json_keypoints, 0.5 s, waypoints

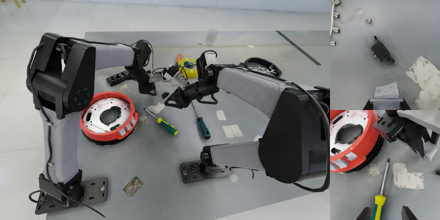R 260 -125 119, 28 65 -70, 74 -62 -27, 38. L 376 -78 51, 4 -47 -88, -100 3 -6, 26. Camera -80 1 555, 55 -18 -81, -19 -98 9
{"right": {"points": [225.6, -202.7, 204.0, 238.5, -106.8, 127.3, 281.0, -142.5, 111.5]}, "left": {"points": [370.8, -21.7, 156.9, 353.0, -77.6, 49.7, 398.8, -78.9, 52.6]}}

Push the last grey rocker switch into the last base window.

{"right": {"points": [248.4, -161.3, 213.8, 243.5, -58.3, 146.1, 285.6, -88.7, 121.2]}, "left": {"points": [331.7, 120.2, 215.0, 365.4, 48.4, 123.2, 391.7, 41.4, 145.0]}}
